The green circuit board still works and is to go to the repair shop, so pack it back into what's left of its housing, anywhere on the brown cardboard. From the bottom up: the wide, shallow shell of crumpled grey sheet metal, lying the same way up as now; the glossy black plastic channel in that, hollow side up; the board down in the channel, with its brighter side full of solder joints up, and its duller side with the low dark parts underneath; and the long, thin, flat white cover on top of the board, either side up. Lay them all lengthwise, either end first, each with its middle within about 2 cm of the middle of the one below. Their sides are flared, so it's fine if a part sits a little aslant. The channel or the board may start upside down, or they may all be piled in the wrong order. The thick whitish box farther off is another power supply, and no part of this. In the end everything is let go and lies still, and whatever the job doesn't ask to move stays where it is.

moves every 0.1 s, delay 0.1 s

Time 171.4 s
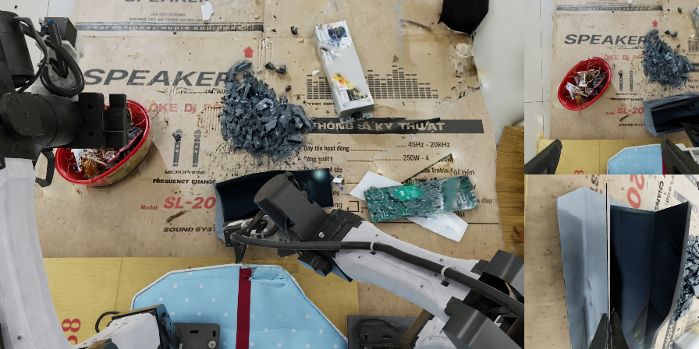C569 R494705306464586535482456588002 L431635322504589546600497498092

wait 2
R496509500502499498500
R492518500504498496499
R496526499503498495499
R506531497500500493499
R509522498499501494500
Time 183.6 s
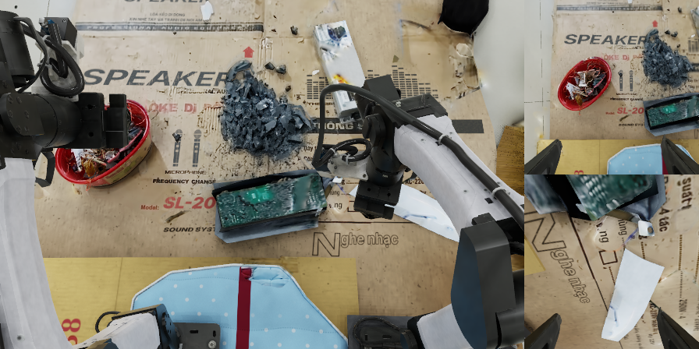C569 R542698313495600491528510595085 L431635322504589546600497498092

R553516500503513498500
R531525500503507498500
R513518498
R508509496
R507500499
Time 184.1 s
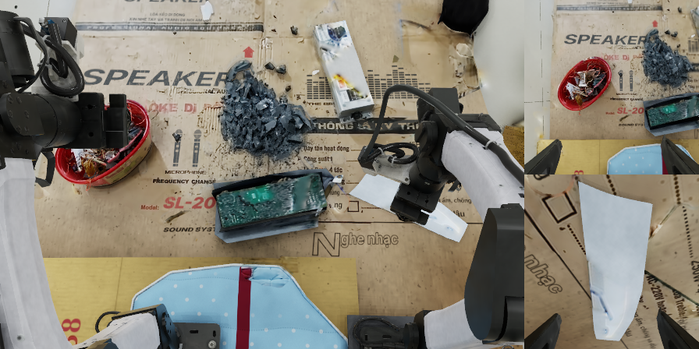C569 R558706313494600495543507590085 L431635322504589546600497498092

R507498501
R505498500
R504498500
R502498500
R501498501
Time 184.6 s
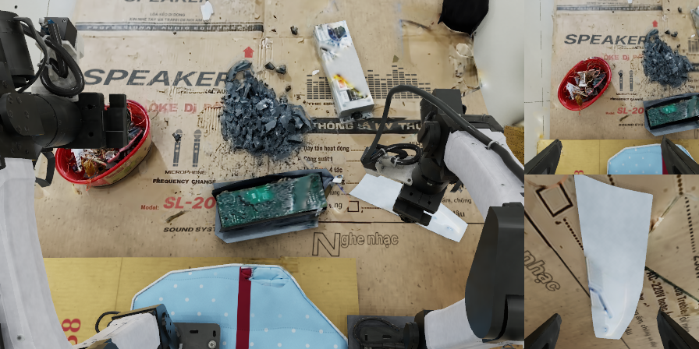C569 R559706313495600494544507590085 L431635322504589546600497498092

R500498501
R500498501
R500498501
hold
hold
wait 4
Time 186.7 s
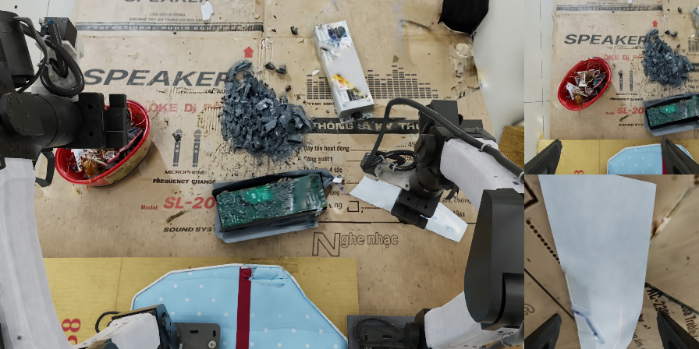C569 R560714314496600498544503590085 L431635322504589546600497498092

R498508495496500501500
R499506496497500500460
R499504498498500500460
R499502499499500500460
R499502498499499501460
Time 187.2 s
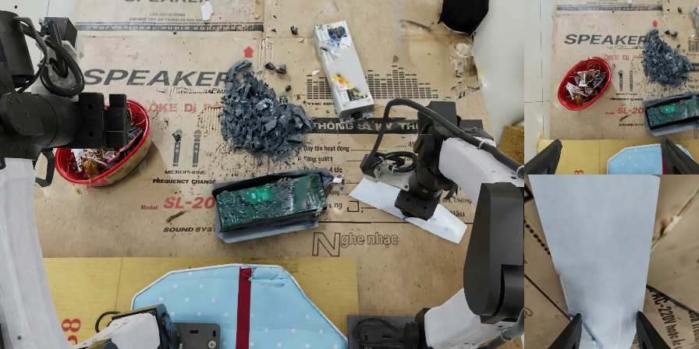C569 R560716314496600496544505590040 L431635322504589546600497498092

R499502498499499500466
R499502497499500500488
R499502497
R499502497
R499502497
R499484503502499500500
R499465510504499500500
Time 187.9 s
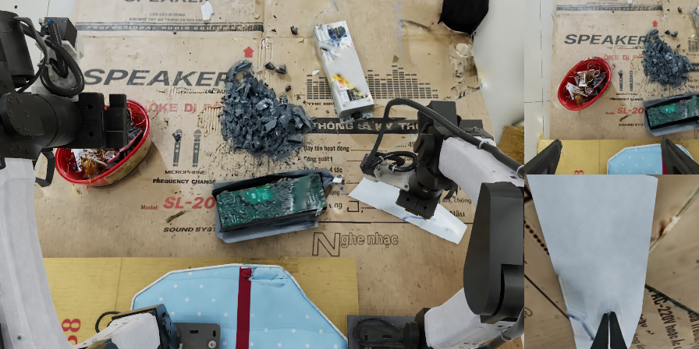C569 R560716314496600496544505590000 L431635322504589546600497498092

R480451507503494500500
R462440514507489500500
R439449517509483501500
R427463518510482502500
R420472517509482502500
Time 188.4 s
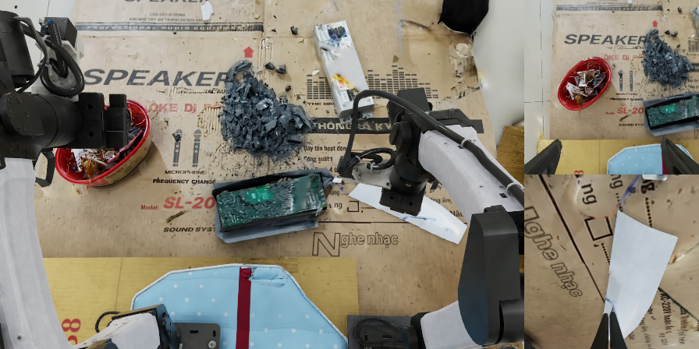C569 R547704311497599490528510596000 L431635322504589546600497498092

R417474514507482503500
R416477513506482503500
R416478512505482503500
R416481511505482504500
R417483511505482504500
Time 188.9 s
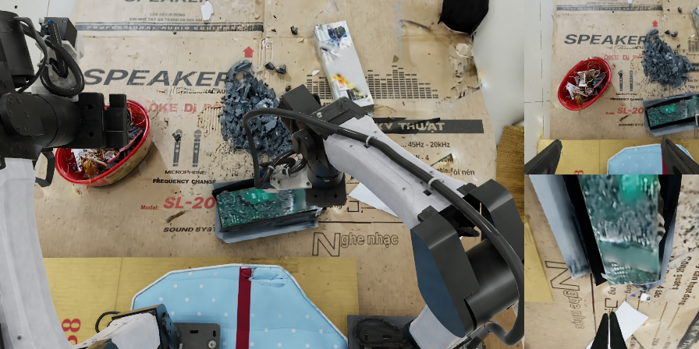C569 R513698313499600493495507600000 L431635322504589546600497498092

R440500509504487504500
R462516508504493504500
R482512507503498503500
R492502504
R494495501
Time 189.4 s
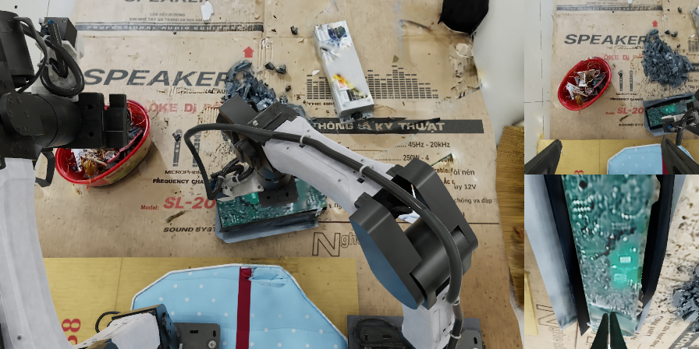C569 R496703315499600494480505598000 L431635322504589546600497498092

R493494502502500502500
R493494502502500502500
R493494502502500502500
R494494502502500502500
R495494503502500502500
R496494504502500502500
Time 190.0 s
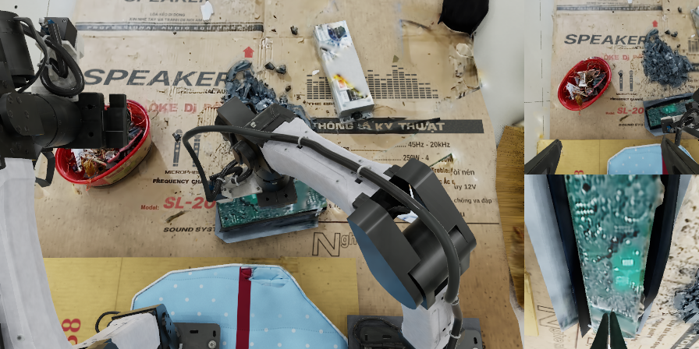C569 R495703314499600494480505598000 L431635322504589546600497498092

R496494504
R496494503
R496494503
R497495503
R498496502
R499497501
R500497500
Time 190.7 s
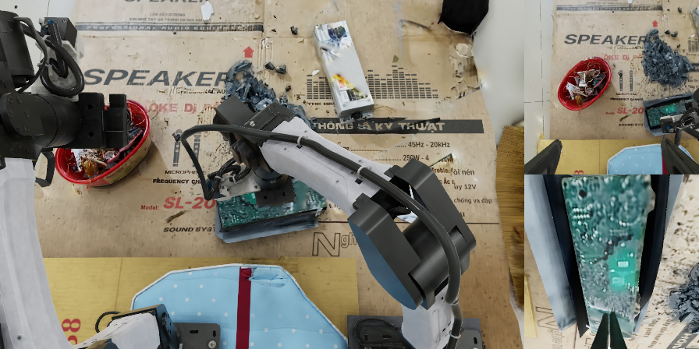C569 R494703315498600495480504598000 L431635322504589546600497498092

R500498500
R500498500
R500498500
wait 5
R505488502502502502514
R510476504503504503507
R537479500501511502517
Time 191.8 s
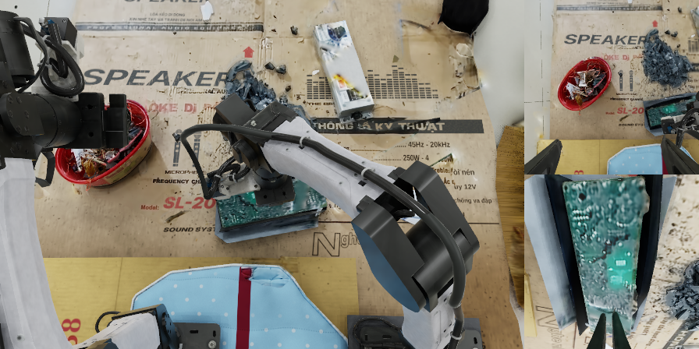C569 R494700315496600497480502598007 L431635322504589546600497498092

R563491495498517499513
R583506491495522496525
R584512490494523496517
R581513490494522496525
R579511491495522497517
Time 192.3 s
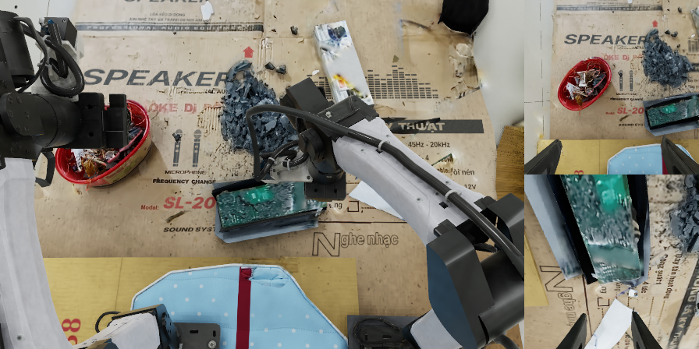C569 R519695315493600500505500600042 L431635322504589546600497498092

R578511491496520498525
R577511491496519498517
R573515490496517498521
R570520489495516499514
R548531489495509499510
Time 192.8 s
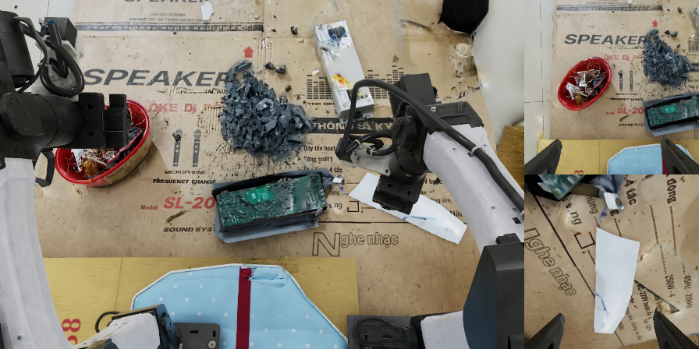C569 R550696316494600501538501592081 L431635322504589546600497498092

R526540489495503499500
R509535486493499500500
R504526483491499500500
R504517486492499500500
R503514489493499500500
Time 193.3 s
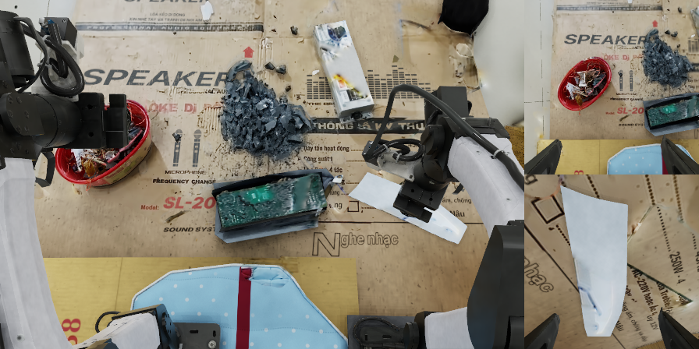C569 R559703316495600503544500590088 L431635322504589546600497498092

R503514489493500500500
R504514489493500500500
R503512490494500500500
R502507493497500500500
R501503496
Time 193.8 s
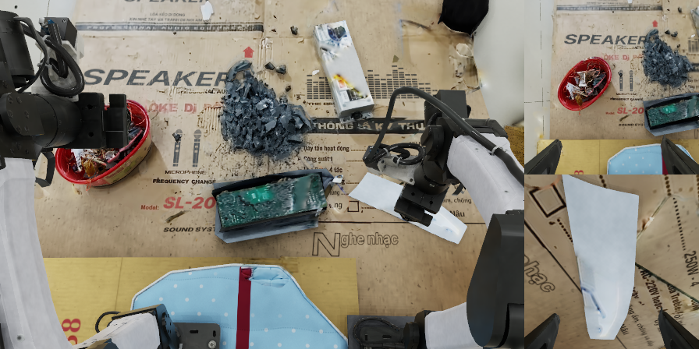C569 R560706313495600498544504590088 L431635322504589546600497498092

R501501498
hold
hold
R500508500
R499517499
R499521497
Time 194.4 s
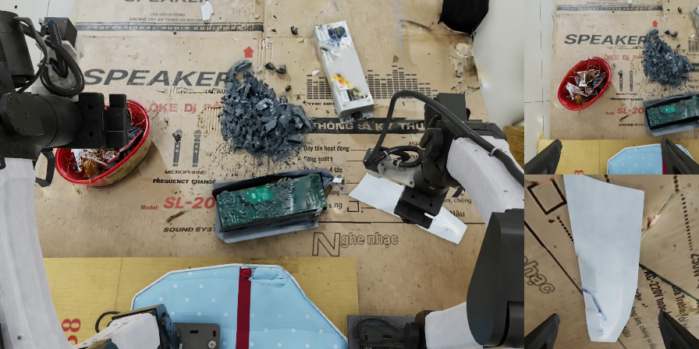C569 R560708313495600499544504590088 L431635322504589546600497498092

R499522496
R499516498
R499512499
R499510500
R499510500
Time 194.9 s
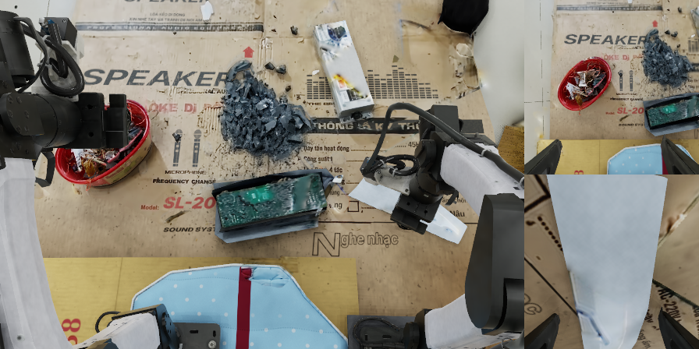C569 R560715312495600498544504590088 L431635322504589546600497498092

R499507499
R499504499
R499504499
R499504499
R499504499
R499504499
R499504499
R499504499
R499504499
R499504499
R499504499
R499504499
R499504499
R499504499499500499460
R499504499499500499460
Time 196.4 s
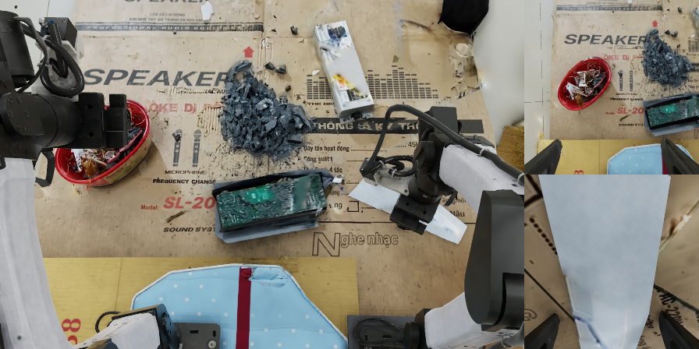C569 R560716313495600498544504590077 L431635322504589546600497498092

R499504498499500500460
R500504498498500500460
R499504498498500500460
R499504498499500500460
R499504498
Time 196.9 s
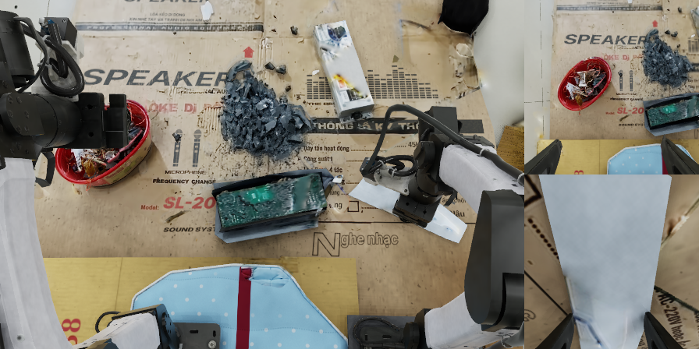C569 R560716313495600499544504590060 L431635322504589546600497498092

R499504498
R499504498
R499504498
R499504498
R499504498
R499504498
R499504498
R499504498
R499504498
R499504498
R499504498
R499504498
R500494503502500499490
R500484508505500499490
R496465503503499500490
R492446499501498500490
R469444509505491500490
R446454520509485500490
R429468516507481500490
R425475512505482500490
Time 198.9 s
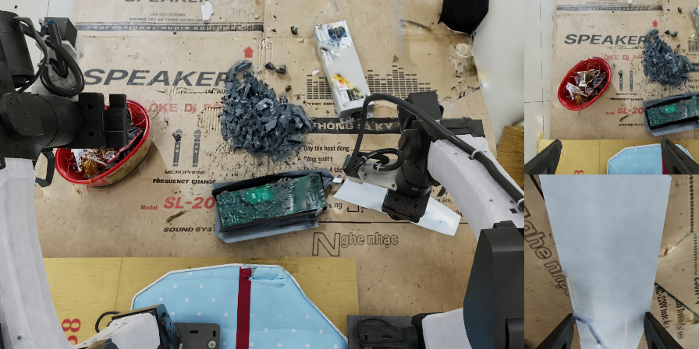C569 R549703311495600495531506595060 L431635322504589546600497498092

R423478512505483501490
R423482511504484501490
R423483508503483500490
R422482508503483500490
R422485509504483501490
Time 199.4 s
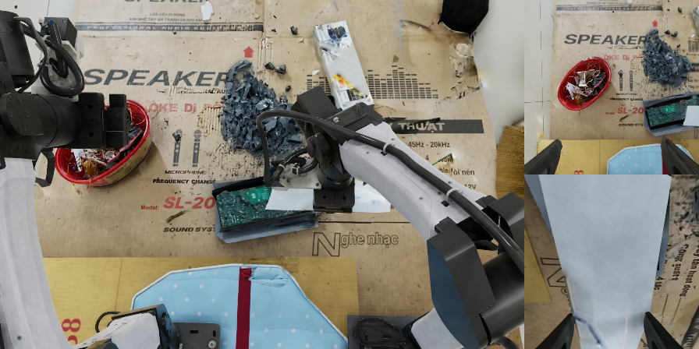C569 R517698313496600496500504600060 L431635322504589546600497498092

R423489509504483501490
R447505506503488501490
R469519505503494500490
R487514504
R495506501
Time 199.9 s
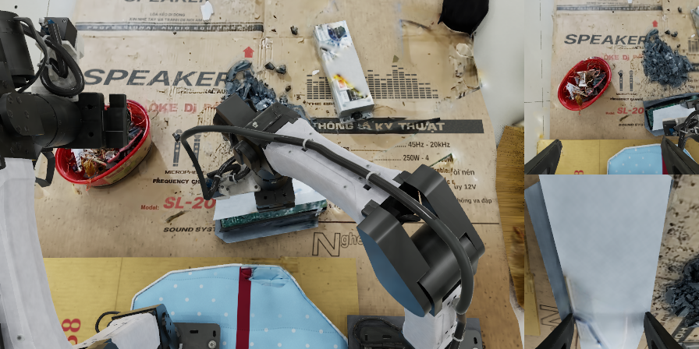C569 R494701315496600497480502598060 L431635322504589546600497498092

R497500498
R497499499
R497499499
R497499499
R497499499
R498499500
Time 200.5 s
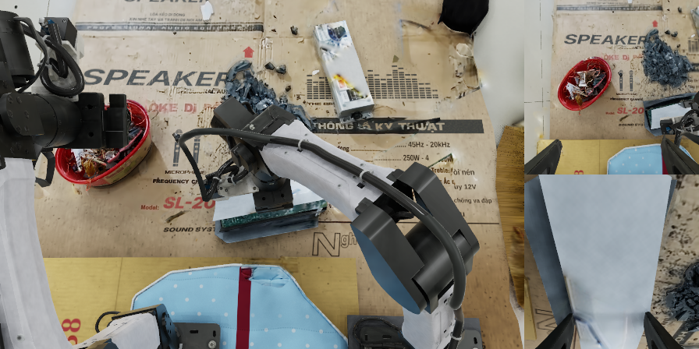C569 R493702315497600498480502598060 L431635322504589546600497498092

hold
hold
hold
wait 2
R499509500
R498519499
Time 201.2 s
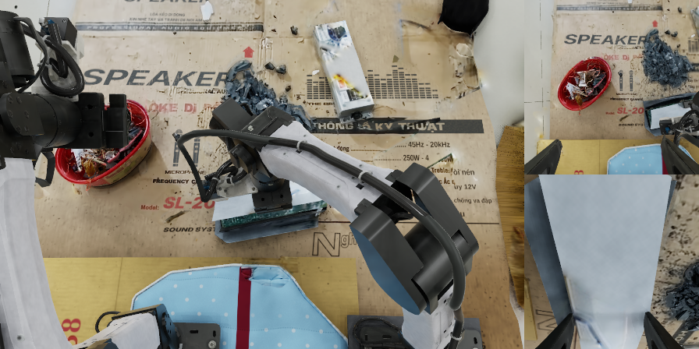C569 R493702315496600499480500598060 L431635322504589546600497498092

R501524496
R504524494497499498490
R504515496498499498490
R503507497
R502504498
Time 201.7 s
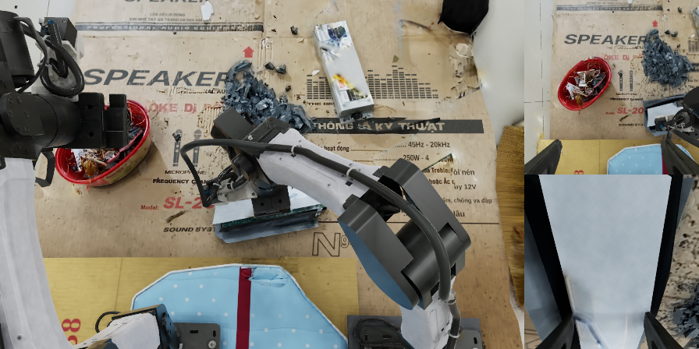C569 R492709315496600499480500598060 L431635322504589546600497498092

R502503498
R502503498
R502503498
R502503498499500499514
R501502498499500500514
R501502499499500500512
hold
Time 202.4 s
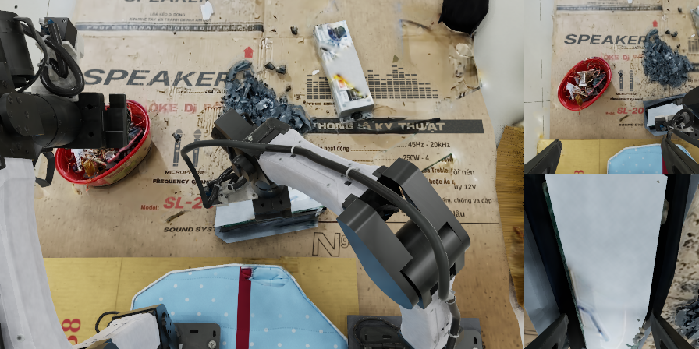C569 R493709315496600499480501598072 L431635322504589546600497498092

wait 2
R497491503501500502500
R494483506503500503500
R497468502501500502500
R500453499500500501500
R504437502502500502505
R507427505505500505505
